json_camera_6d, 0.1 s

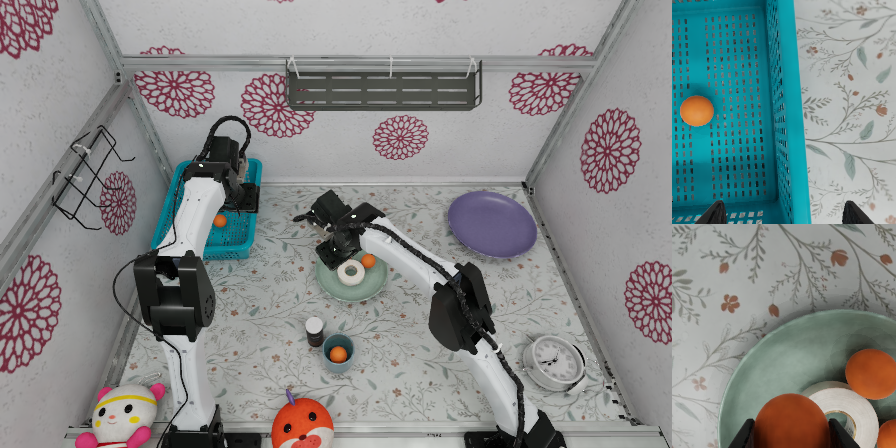R -11 86 946, -23 36 90, 76 -52 40, 38. L -238 -50 949, 1 16 99, 100 3 -2, 61. Camera 880, 0 -63 -78
{"right": {"position": [-0.011, 0.086, 0.946], "rotation": [-0.612, -0.775, 0.155, 0.756, -0.516, 0.403], "gripper": 0.038}, "left": {"position": [-0.238, -0.050, 0.949], "rotation": [0.030, -0.986, 0.163, 0.999, 0.028, -0.018], "gripper": 0.061}}

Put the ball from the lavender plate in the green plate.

{"right": {"position": [-0.022, 0.091, 0.969], "rotation": [-0.626, -0.768, 0.137, 0.740, -0.530, 0.414], "gripper": 0.032}, "left": {"position": [-0.314, -0.069, 0.965], "rotation": [-0.080, -0.986, 0.148, 0.996, -0.072, 0.059], "gripper": 0.062}}
